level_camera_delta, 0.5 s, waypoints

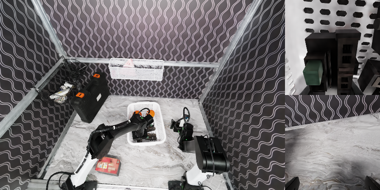R 286 801 474, 2 38 92, 98 15 -9, 94. L -11 857 363, -2 100 -1, 99 2 17, 41. Camera 884, 1 73 68, 100 -1 0

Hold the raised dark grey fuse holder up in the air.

R433409453512450549500 L504375484512504461459
